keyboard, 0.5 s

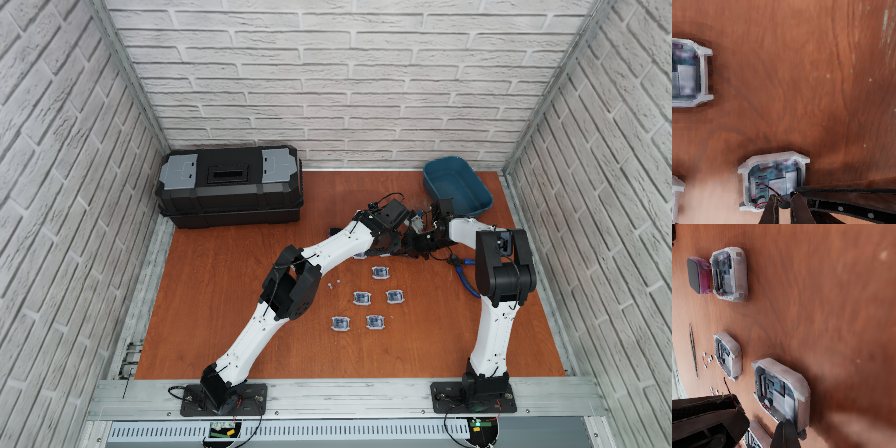R 190 965 552, -76 64 8, 65 76 5, 0. L 162 944 561, 25 90 36, 95 -30 10, 6. Camera 987, 1 83 56, 100 -1 0

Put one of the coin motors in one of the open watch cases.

R> a1 r1 s1 L> d1 f14 s3 k1 e1 j1 x4
